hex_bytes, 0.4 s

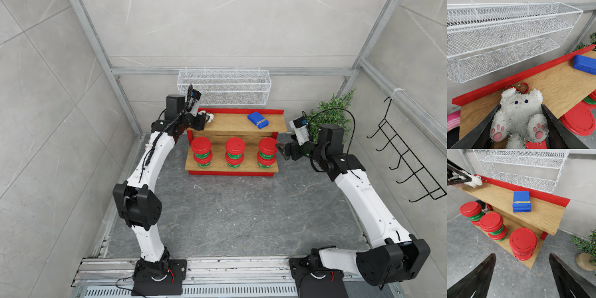R 249 557 507, -49 44 75, 84 1 54, 81. L -90 537 637, 44 44 78, 87 -1 -49, 60. Camera 879, 0 77 64, 100 0 0

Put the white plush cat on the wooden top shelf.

80080080080080080027283D80A7C67FE843816CC0
